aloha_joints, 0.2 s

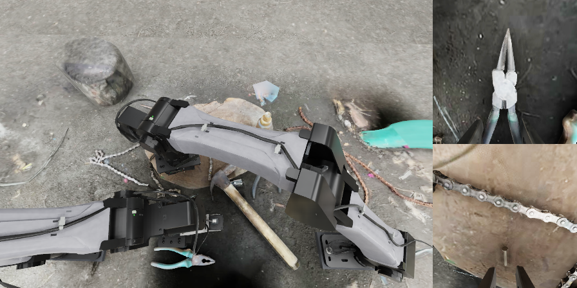R joints 67 145 132 -74 2 51, 200 89 284, 4 3 -100, 26 -96 -2, 21. L joints -80 95 44 -22 3 8, 52 63 249, 2 -29 -96, -100 -3 -1, 39. Camera 37 -12 808, 40 1 -92, 3 -100 0
[-1.401, 1.655, 0.763, -0.380, 0.045, 0.132, 0.42, 1.164, 2.528, 2.307, -1.293, 0.034, 0.891, 0.23]

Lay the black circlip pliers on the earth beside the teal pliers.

[-1.403, 1.716, 0.775, -0.377, 0.040, 0.131, 0.59, 1.164, 2.576, 2.339, -1.299, 0.039, 0.892, 0.21]
